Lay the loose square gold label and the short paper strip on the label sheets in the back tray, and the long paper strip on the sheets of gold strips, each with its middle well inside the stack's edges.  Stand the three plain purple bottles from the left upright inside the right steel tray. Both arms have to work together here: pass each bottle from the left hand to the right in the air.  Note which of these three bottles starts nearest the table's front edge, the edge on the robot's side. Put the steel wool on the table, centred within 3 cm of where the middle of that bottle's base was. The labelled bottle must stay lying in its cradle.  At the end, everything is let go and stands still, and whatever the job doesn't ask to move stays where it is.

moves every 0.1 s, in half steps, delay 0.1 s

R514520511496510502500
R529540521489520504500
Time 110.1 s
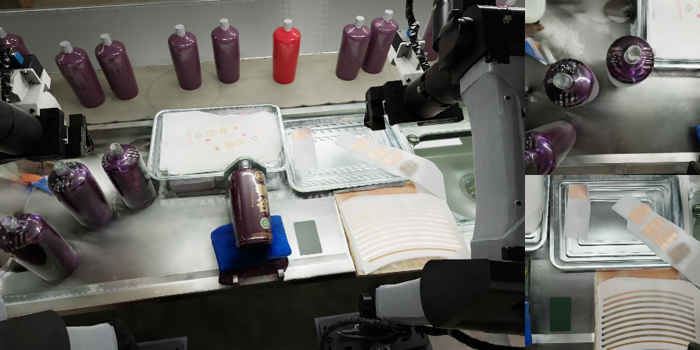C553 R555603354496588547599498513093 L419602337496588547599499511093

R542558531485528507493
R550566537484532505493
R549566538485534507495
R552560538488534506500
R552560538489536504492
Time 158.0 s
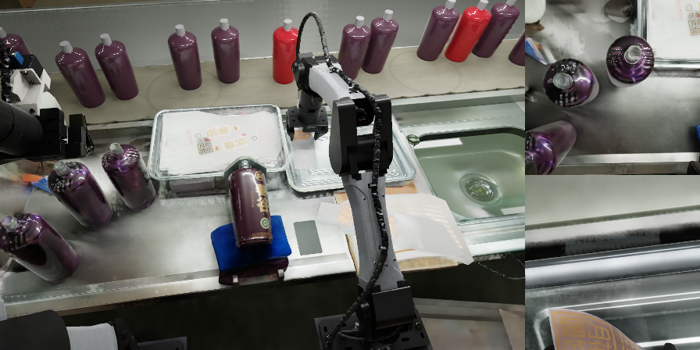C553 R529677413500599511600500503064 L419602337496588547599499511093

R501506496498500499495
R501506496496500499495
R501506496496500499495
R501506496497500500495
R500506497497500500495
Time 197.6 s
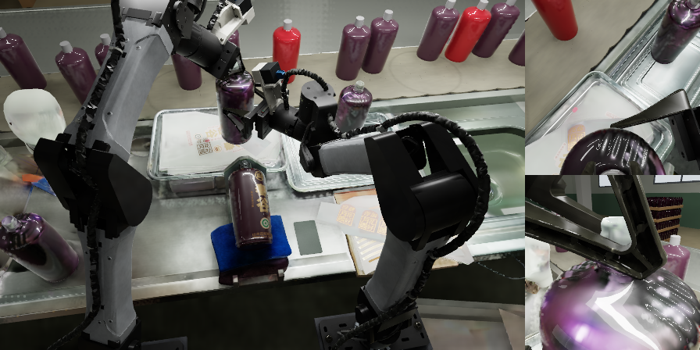C553 R485620390417500555555499583092 L488605395548572549571500430021

R490508517
R488508516
R493508512
R498508509
R501510508496504499500
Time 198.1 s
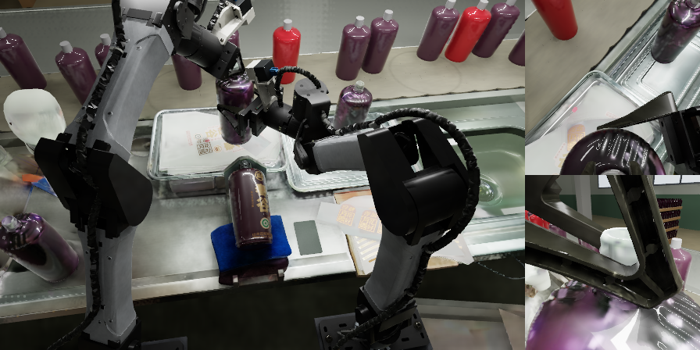C553 R483620392417500556556499583092 L488606395548573549571500430021

R502510507494504498500
R502510507494504498500
R502510507494504498500
R502510504
R502508504
R500506503
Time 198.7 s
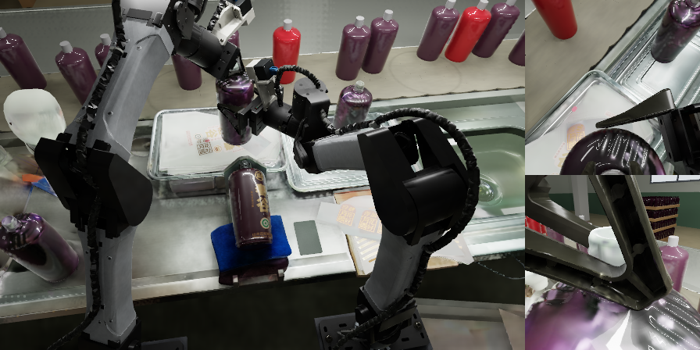C553 R483620393418501557557499582092 L488606395548573549571500430021

R500504500
hold
hold
hold
hold
R500500500500498500460
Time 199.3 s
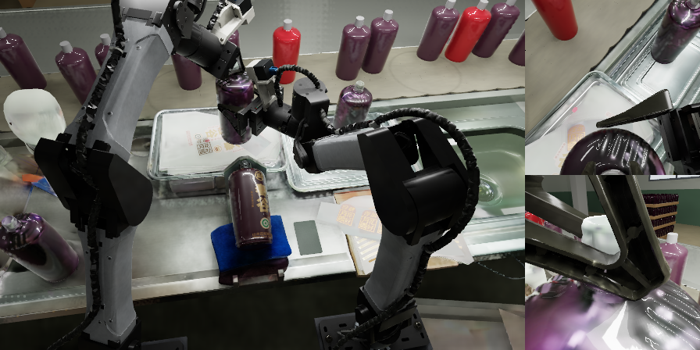C553 R483621393418502558558500582092 L488605395548573549571500430021

R500500500500498500460
R498500499500498500460
R500500500502498501460
R500500500502498501460
L500500500500500500514
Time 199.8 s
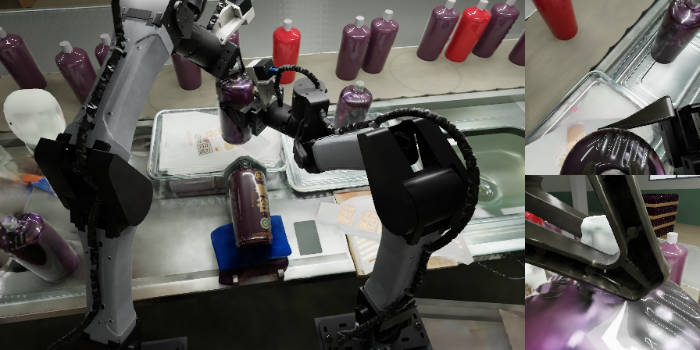C553 R483621393418502558558500582079 L488606395548573549572500430021

L500498500500500500514
L500498500500502500513
R502476497508500503490 L499516494494500501500
R501446496518500506490 L498532489488500503500
R501438496521500508490 L498534489488500503500
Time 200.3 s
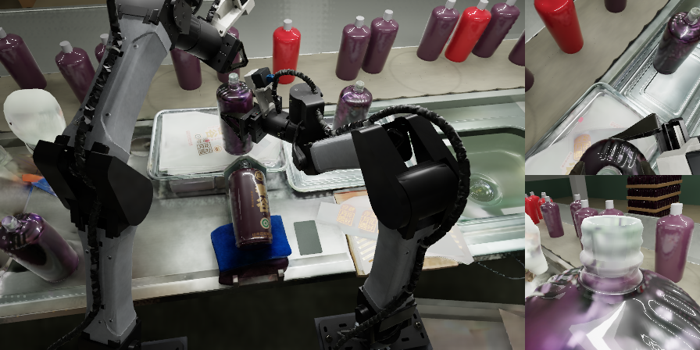C553 R483629393418510557558506582079 L489602397549569553571502430034

R501440496521500508490 L482498474490500503500
R502440497521500508490 L468474462492500501500
R528446509518512506490 L455456447
R555462523512524504490 L444446441499498502500
R575484533506534502490 L430466433499488502500
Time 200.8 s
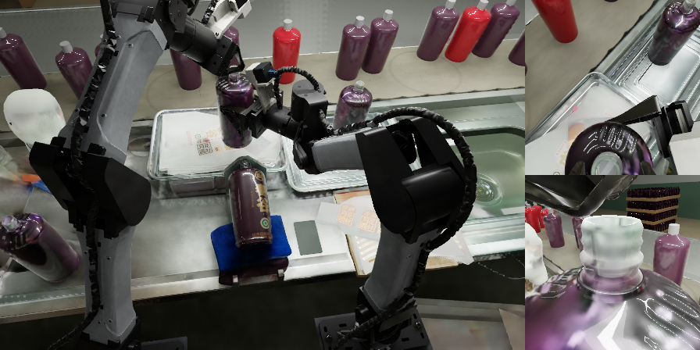C553 R484622393418503558558502582079 L486600392549572550572499430034

R592504548500544500490 L427486431499478502500
R598516552497548498490 L427504437499472502500
R596514551496548499490 L426502458506468502500
R596508548498546499490 L424506471509464502500
R596504548498546499490 L421512472508462503500
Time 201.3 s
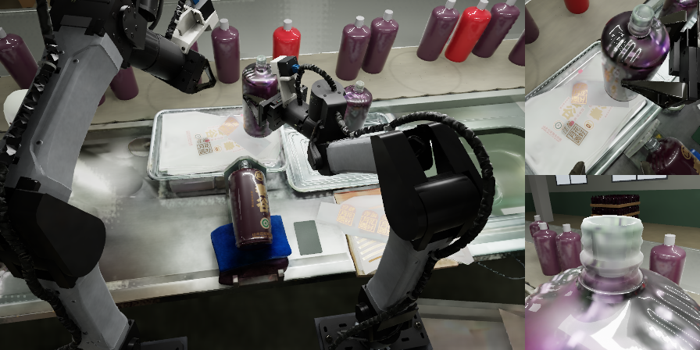C553 R499621400433502575575500567079 L473600377543574552579497439034

R597504547498548499490 L420512471508460503500
R598506545498548499490 L419508468508460503500
R600510544498548499490 L418508467508460503500
R600512544497550500490 L419510465508460503500
R596524541497550500490 L417514464506460502507
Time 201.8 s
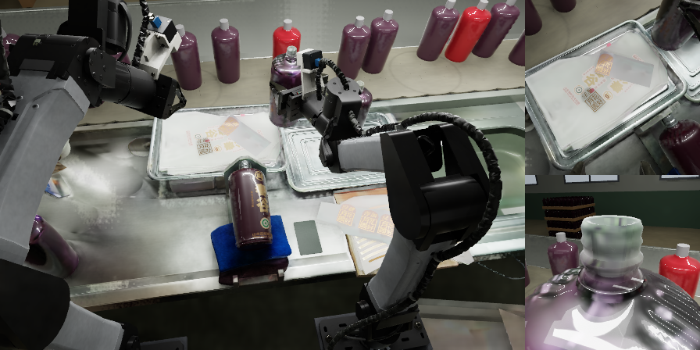C553 R515620408455501589589500545079 L459603367530573561590498457034

R592538540497550500490 L418516462505462504507
R574564535497538500490 L417516464503462502500
R559594528496526499490 L420516461503462502500
R539620521493516500490 L418518459502462504500
R525626513493510500490 L419520455502462504500
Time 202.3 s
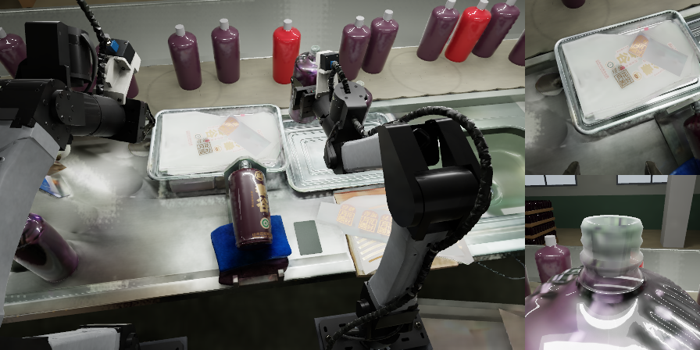C553 R527625413475500597597499525079 L445607357516572567598498478041

R516612509497506500490 L419520455502462504500
R512594504 L419522455500462503500
R512564504506506502490 L419522455500462503500
R513544502506506502490 L419522455500462503500
R513530502506506502490 L421524452499462504500
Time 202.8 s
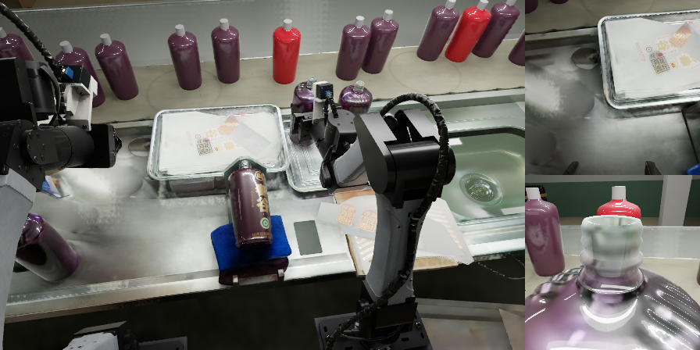C553 R528645414476505597597500524079 L431610347501572570600498500041

R513530502504506501490 L421524452499464504500
R513534502 L422524450499464504500
R513538502496506499490 L422524450498464503500
R513538502496506499490 L424524451498466503500
R512536501496506499490 L424526449498468503500
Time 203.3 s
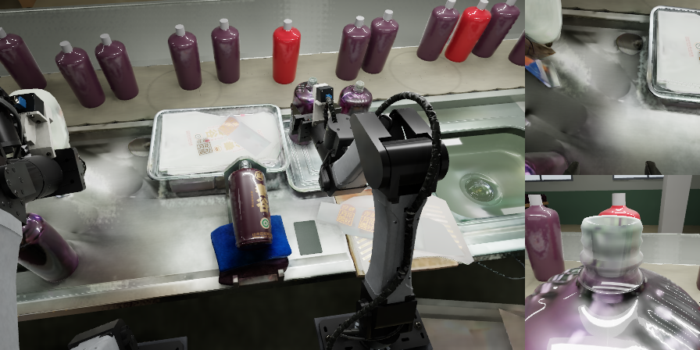C553 R528644414476500597597499524079 L417614336485571568597498523041

R512536501494506501490 L425528447498468503500
R513538502493506500490 L429526448498470503500
R512534501493504500490 L455516470498484503500
R510524500496504499490 L459514475499486504500
R507510500 L461516476499488504500
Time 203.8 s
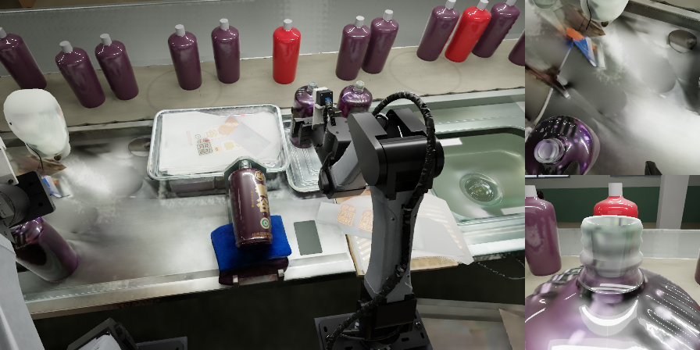C553 R529648414477502597597499523079 L403618326470572563590499544041

R503504500 L455518470498484503500
L467512481498490503500
L473508485499494502511
L475510487499494502511
L473512485499492502506
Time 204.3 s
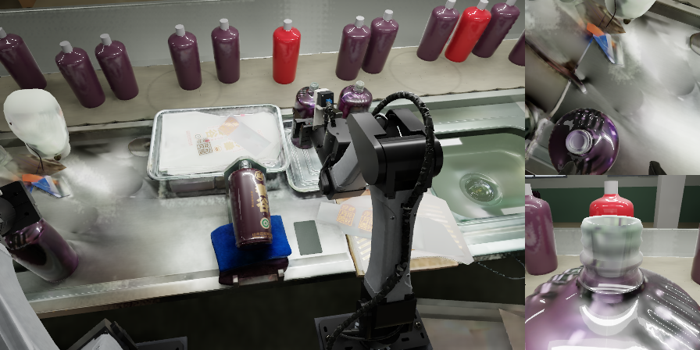C553 R530648414479501598598499521079 L397619321465572560585499552049

L478514489498494503500
L480512490498496503500
L480510490498494503500
L479508487499494502500
L479508487499494502500
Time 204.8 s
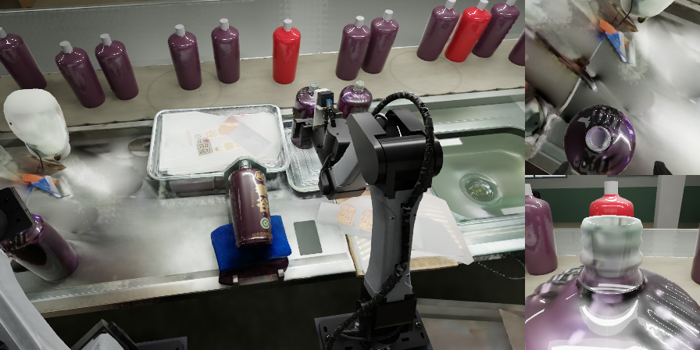C553 R530648414479501598598499521079 L394621319462572558583499556051

L484508491
L490508497
L493508500
L493508500
L493506500
L494506498
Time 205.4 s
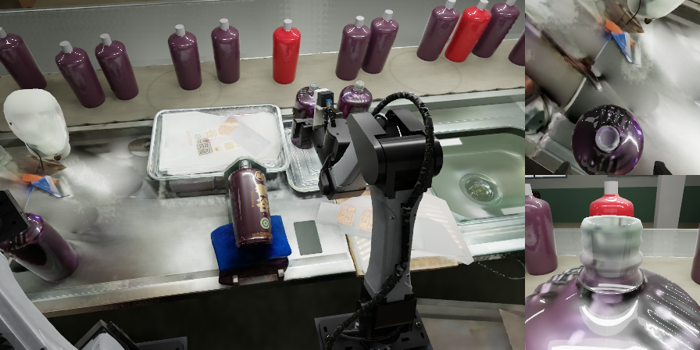C553 R530648414479501598598499521079 L393621317460572557581499558051

L494506498
L496506499
L497504500
hold
hold
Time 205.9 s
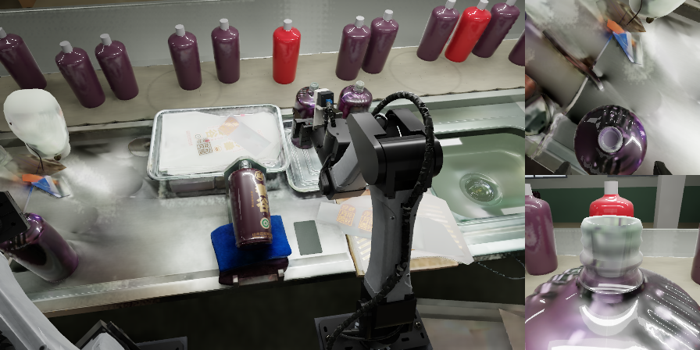C553 R530648414479501598598499521079 L392622317460572557582500558051

hold
hold
hold
R500502500497498500515
R500502500497498500515
R500502500497500500514
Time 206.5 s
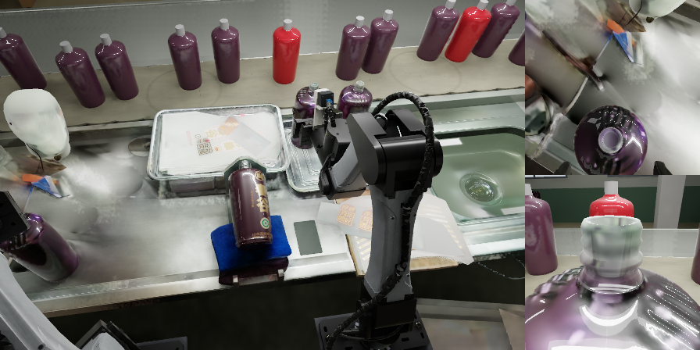C553 R530647414479500598598499521086 L392622317460572557582500558051

R500514500493500500500
R500522500488500499500
R500522500488500499500
R507508478488500499500
R512490454491500498500
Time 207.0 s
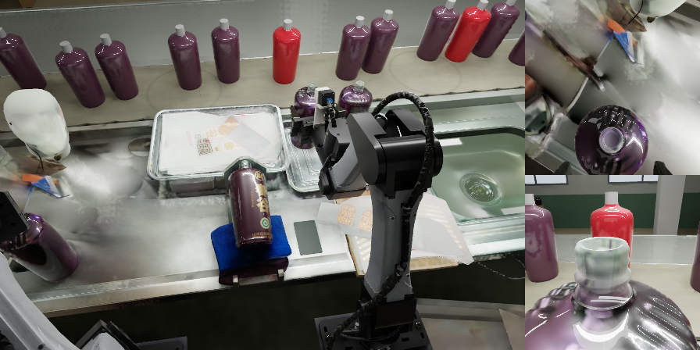C553 R530646414479499598598499521092 L392622317460572557582500558051

R516472435
R517458430
R514462431
R512470429
R504474431493498500500
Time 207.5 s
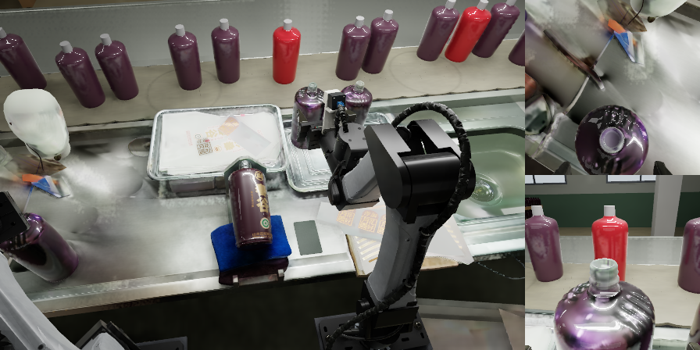C553 R533638402479499598598499521092 L392622317460572557581500558051

R498474432493498500500
R484480441491488498500
R471488449490476497500
R456500458488464496500 L496512505
R443510463487454498500 L493524510
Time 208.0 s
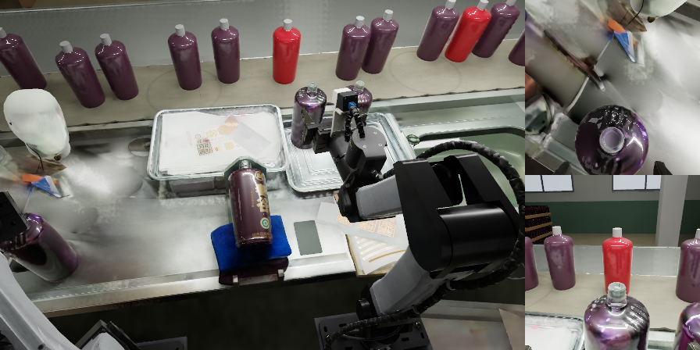C553 R532627390474495597597499526092 L392622317460572556581500558051

R435512467486448495500 L488532513
R428510469488446496500 L485530517
R421498472490444497500 L482526521
R419484475494444498500 L482526524
R423482476497446498500 L482518521
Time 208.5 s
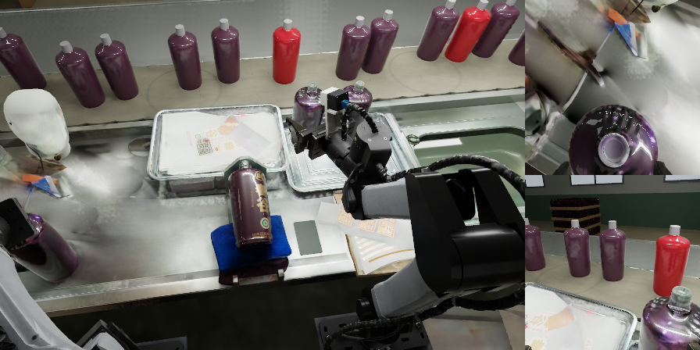C553 R522625385447500585585500553092 L390630319461574555581500558051

R430486473497452498500 L486512519
R439492475494458498500 L487504515505500504500
R456502482494470498500 L491500513
R462504484494474498500 L492500511
R463508486494478498500 L494500511
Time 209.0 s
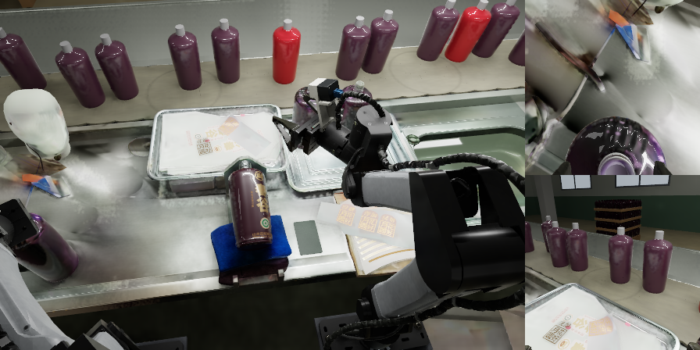C553 R513620382429499571571499571092 L388633321460573556581500558051

R464508488494478498500 L496502509
R464508491494480498500 L496504509
R466510492494480498500 L497504508
R468512493492482497500 L497506508
R469514492492482497500 L497504508
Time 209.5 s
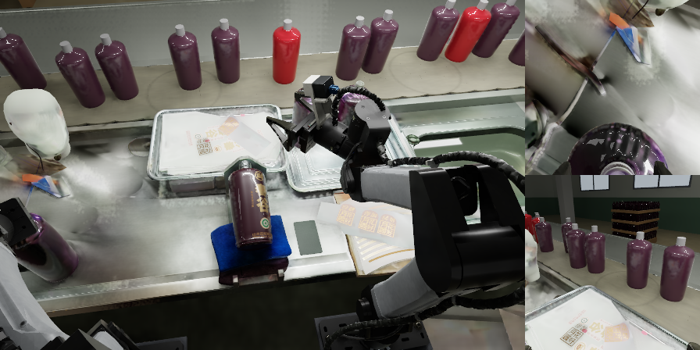C553 R509618381423498563563498577092 L387633322460572556582500558051

R475514494492486497500 L497502508
R480518497492490497500 L498500506
R484520498492492497500 L500500507
R486520499494494498500 L501500506
R487520501494494498500 L499500504
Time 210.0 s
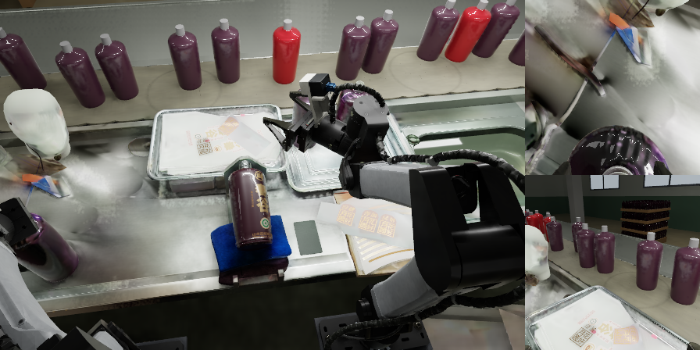C553 R507618380420499559559499580092 L387634322460572556582500558051

R487518501494496498500
R490514500
R493506500
hold
hold
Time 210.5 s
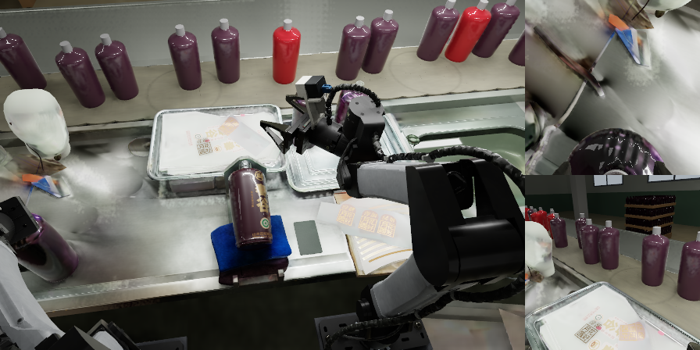C553 R505620380418501558558501582092 L387634323460572557582500558051

hold
hold
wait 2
L500500500500500500460
L500500500500500500460
L500500500500500500466
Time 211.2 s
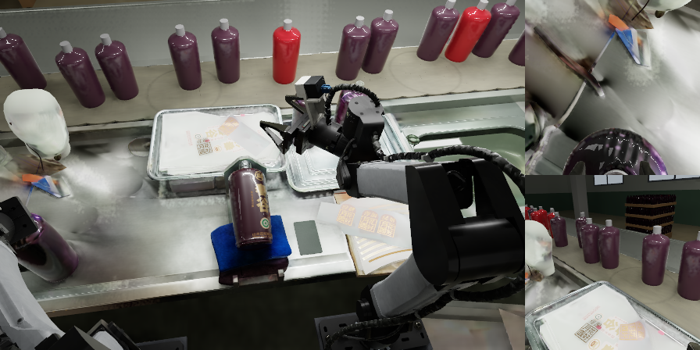C553 R505620380418501558558501582092 L387634323460572557582500558028

L500500500499500502479
L500500500499498502479
L500500500500500500479
L500456500
L500412500
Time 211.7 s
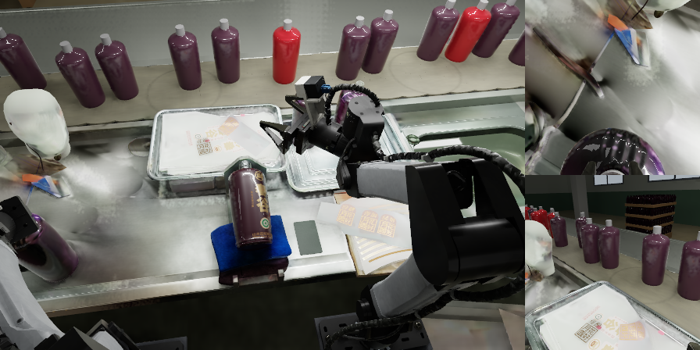C553 R505620380418501558558501582092 L387634323460572557582500558021

L512376514
L519344531507504508490
L532358551512514511490
L543392559511524508490
L550434560508526506490
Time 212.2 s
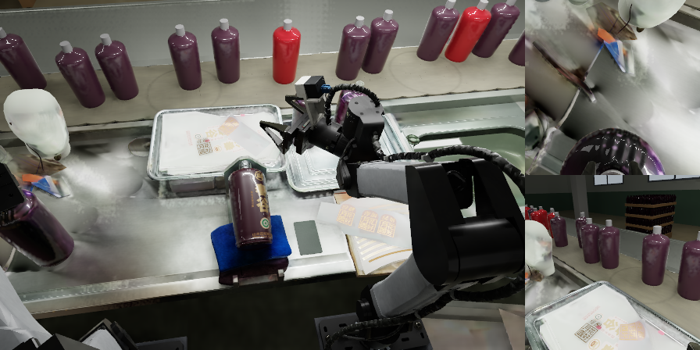C553 R505620380418501558558501582092 L391617328464575556585500553021

L554452562506526505490
L555448568511526506490
L548438573516526509490
L545432578520524510490
L545432580520524510490
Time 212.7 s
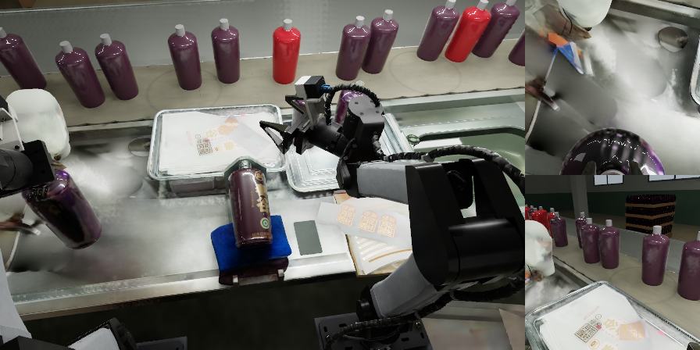C553 R505620380418501558558501582092 L404617339479579558594499535021

L545432583521524508490
L546430586523524509490
L546428586524524508490
L546428589527526507490
L547426592527526507490
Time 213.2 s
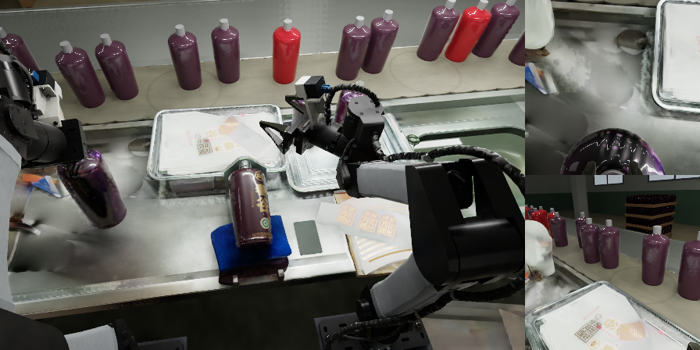C553 R505620380418501558558501582092 L416616351490580559598499518021

L551424592528528506490
L556424593528530506490
L558422593529530504490
L562424591528532503490
L566424589529534501490
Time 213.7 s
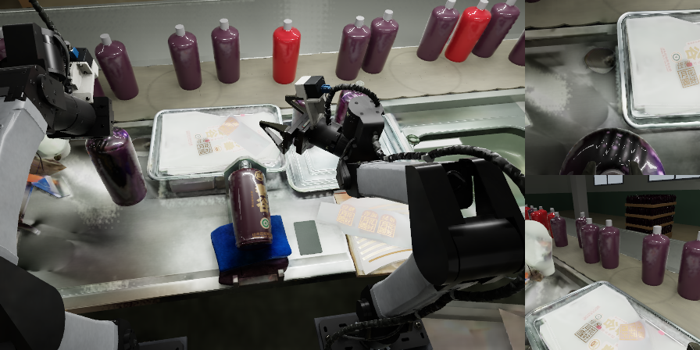C553 R505620380418501558558501582092 L426615365499580560600499502021

L572426585527536500490
L576428579527536500490
L581428572526536499490
L586430566526538499490
L589432558524538498490
